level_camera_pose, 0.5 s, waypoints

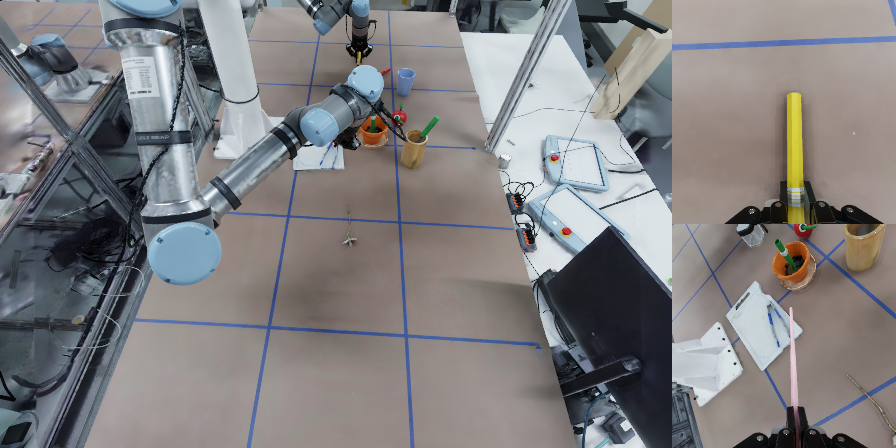R 1 705 787, -21 89 41, 70 42 -57, 7. L 118 988 1723, 3 97 26, 99 0 -11, 20. Camera 1006, 0 82 57, 100 0 0
R500676447479589541570542443007 L529747681503597526599500489020

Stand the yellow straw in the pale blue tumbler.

R500676447479589540570542443000 L529723674503597526599500488000
